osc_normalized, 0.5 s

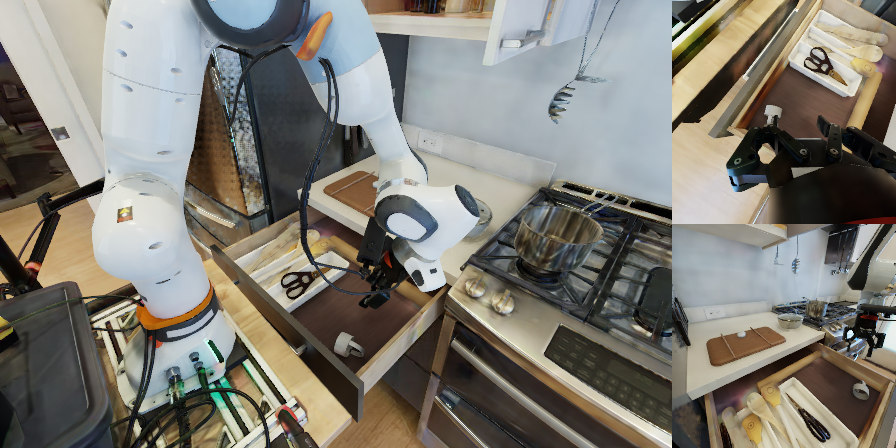R 356 -132 26, -25 45 -86, 84 54 4, 73. Camera -47 -510 627, 52 62 -58, 75 -66 -3

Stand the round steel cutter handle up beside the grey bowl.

[-0.234, -0.016, -0.433, 0.061, 0.092, -0.193, -0.74]
